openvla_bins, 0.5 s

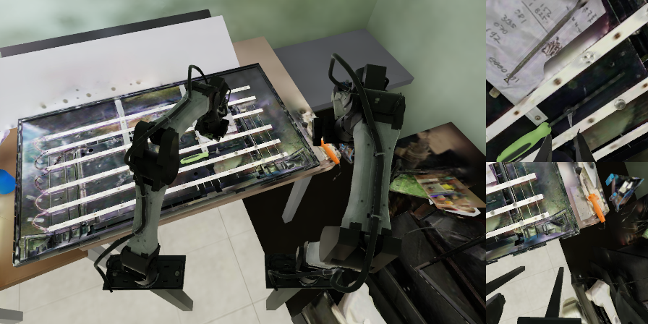R 231 -63 738, -2 12 99, 100 -2 3, 92. L -97 -83 1006, 6 42 91, 95 26 -18, 19. Camera 881, 2 -53 -85

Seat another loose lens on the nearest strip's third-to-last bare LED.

128 128 128 128 128 128 255 70 121 131 123 111 102 51
